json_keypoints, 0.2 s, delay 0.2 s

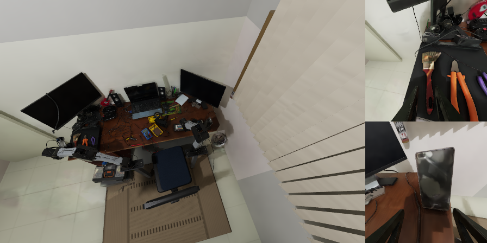R 230 -400 97, 26 -88 -41, -96 -20 -18, 91. L 271 825 127, 79 19 -58, 17 -98 -8, 32. Camera -348 -103 1239, 50 -10 -86, -21 -98 -1
{"right": {"points": [199.4, -295.0, 146.1, 283.7, -389.2, 107.2, 176.3, -411.3, 87.6]}, "left": {"points": [176.6, 802.3, 197.6, 275.9, 799.4, 125.4, 266.8, 850.4, 129.6]}}

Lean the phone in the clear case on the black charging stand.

{"right": {"points": [195.1, -293.4, 146.5, 281.3, -386.9, 109.4, 173.5, -411.0, 89.5]}, "left": {"points": [176.5, 802.3, 197.6, 275.9, 798.8, 125.4, 266.7, 850.8, 129.7]}}
